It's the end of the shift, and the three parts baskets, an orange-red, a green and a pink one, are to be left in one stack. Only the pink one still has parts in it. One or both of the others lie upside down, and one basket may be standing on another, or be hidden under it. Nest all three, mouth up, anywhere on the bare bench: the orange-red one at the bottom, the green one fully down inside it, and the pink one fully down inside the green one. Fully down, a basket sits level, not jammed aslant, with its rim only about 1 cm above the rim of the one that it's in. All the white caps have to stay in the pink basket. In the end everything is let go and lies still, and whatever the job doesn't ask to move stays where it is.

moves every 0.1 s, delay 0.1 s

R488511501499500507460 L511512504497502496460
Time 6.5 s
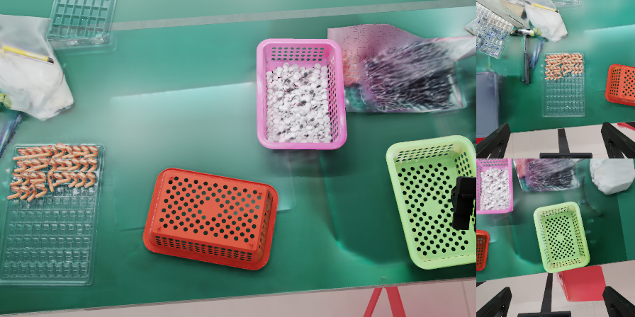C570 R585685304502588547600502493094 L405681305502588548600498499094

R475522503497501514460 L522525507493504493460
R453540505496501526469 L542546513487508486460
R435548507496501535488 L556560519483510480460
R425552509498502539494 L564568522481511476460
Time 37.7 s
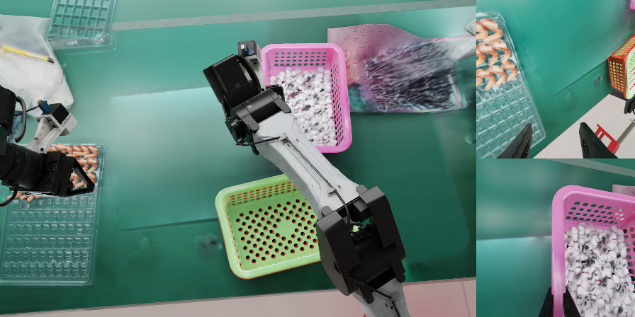C570 R513744368517580557597477504010 L436731320554584498582447481050

R492420480509459503491
R490424478511453505491
R491438475512450505491
R491450471512448505491
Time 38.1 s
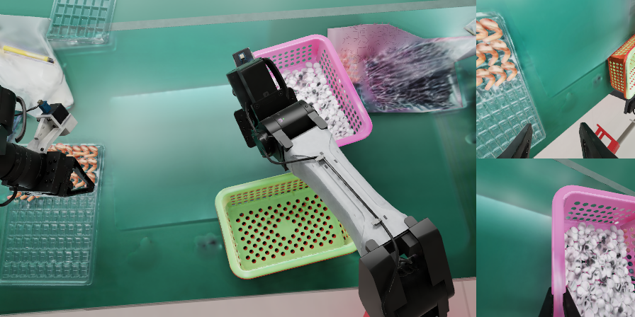C570 R514727354491583556588480542010 L436731320554584498582447481050

R492459462512446505491
R492461455512444506491
R495463447513444508491
R498465440514444508491
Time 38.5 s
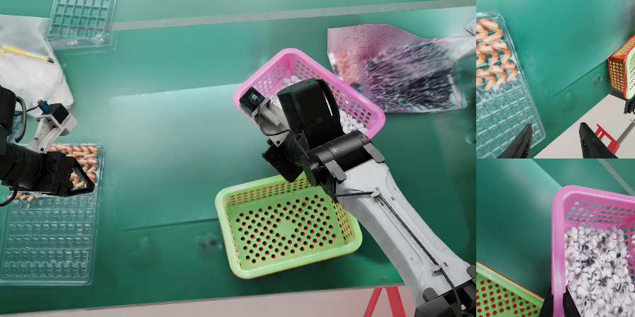C570 R518723336465583543560485579010 L436731320554584498582447481050

R502474430513444508491
R504482425511445507491
R507492422510447507491
R509499421509449507491
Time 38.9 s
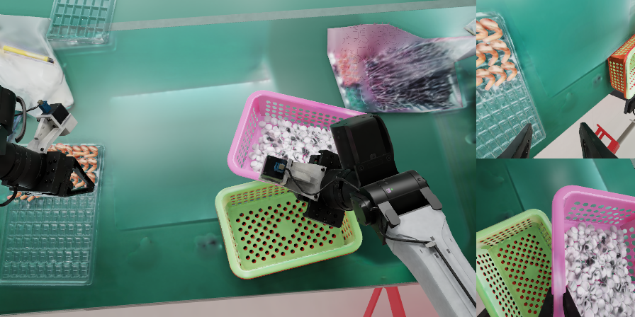C570 R523720311446581521517486597010 L436731320554584498582447481050

R507503433508457508491
R503503448508465509491
R496497472508476509491
R492492489509484509491
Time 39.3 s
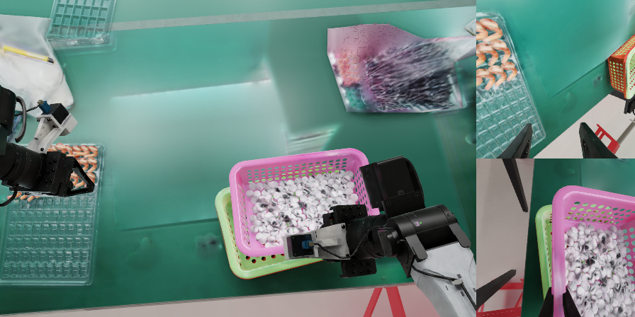C570 R529725291441581501485488598009 L436731320554584498582447481050

R490487501509490509491
R490487505508493509491
R490487505507495509491
R490488505506496509491
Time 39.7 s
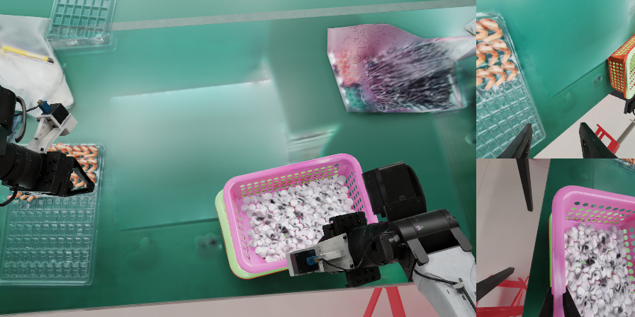C570 R528725290440580499479485597009 L436731320554584498582447481050

R491489505505497508491
R493491505504498506491
R495494504503499504491
R497497503
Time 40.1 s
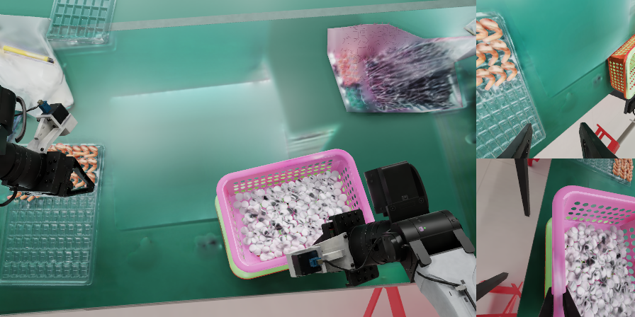C570 R526722291435576501477480595009 L436731320554584498582447481050

R499498502
hold
hold
hold
